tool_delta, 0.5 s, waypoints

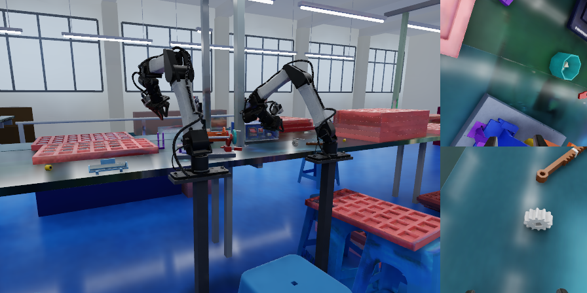R 318 186 1504, 65 59 48, 62 -5 -78, 54. L -276 100 1346, 19 87 45, 59 -47 66, 24. Camera 288, 0 18 98, 100 0 0

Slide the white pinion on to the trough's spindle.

R485521565490510510501 L535516518510510533501
